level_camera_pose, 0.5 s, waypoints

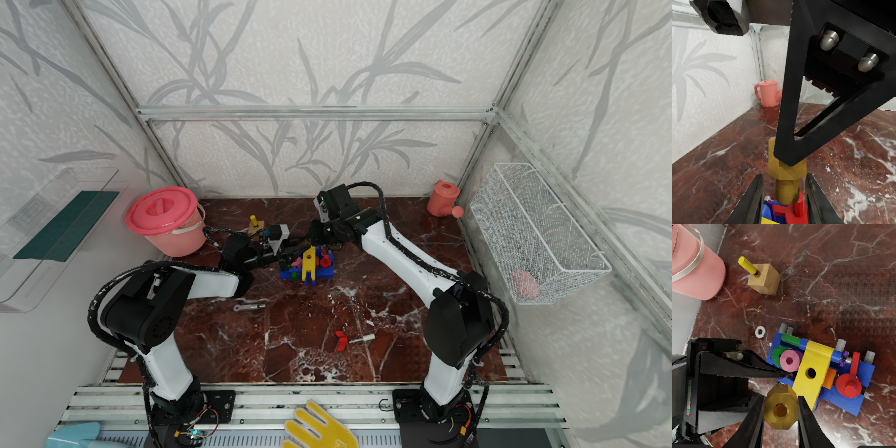R -68 593 441, -58 73 38, 81 47 34, 24. L -92 621 438, 93 -1 36, 36 7 -93, 27. Camera 797, 0 77 64, 100 0 0
R483648360442573538581547534024 L477655360593499536536507407027

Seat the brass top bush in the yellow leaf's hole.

R483648360443573538582546535013 L464658356590509543543504410027
